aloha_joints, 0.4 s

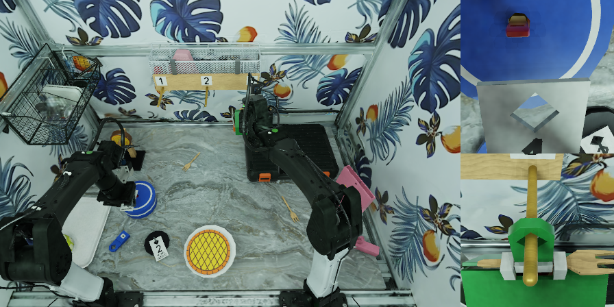R joints 25 105 98 -20 25 10, 520 -140 298, 90 -2 -44, -1 -100 2, 47. L joints 4 90 72 -69 5 1, 282 281 128, 3 -8 -100, -3 -100 8, 42. Camera -127 -58 898, 63 0 -78, -1 -100 0
[0.073, 1.570, 1.258, -1.206, 0.090, 0.010, 0.45, 0.440, 1.830, 1.707, -0.353, 0.430, 0.166, 0.50]

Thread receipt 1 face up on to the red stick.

[0.088, 1.617, 1.282, -1.229, 0.090, 0.024, 0.39, 0.440, 1.830, 1.707, -0.353, 0.430, 0.166, 0.51]
